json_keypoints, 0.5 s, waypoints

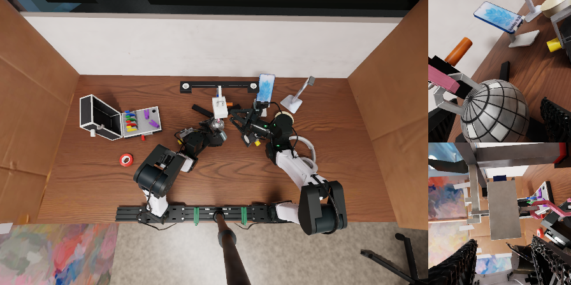R 361 -50 266, 43 90 -2, -3 -1 -100, 54. L 391 2 100, 75 -61 -24, -60 -49 -63, 87. Camera 26 39 902, 33 -2 -94, 0 -100 2
{"right": {"points": [309.4, -157.9, 268.4, 362.2, -49.3, 302.7, 360.3, -50.1, 228.9]}, "left": {"points": [301.3, 75.8, 128.3, 359.2, -24.3, 65.8, 423.7, 28.3, 133.2]}}

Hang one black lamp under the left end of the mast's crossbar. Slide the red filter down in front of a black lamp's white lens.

{"right": {"points": [273.4, -125.2, 263.6, 313.5, -9.4, 290.8, 321.3, -18.5, 218.1]}, "left": {"points": [258.1, 117.3, 154.3, 314.7, 15.7, 93.0, 380.7, 70.1, 157.7]}}
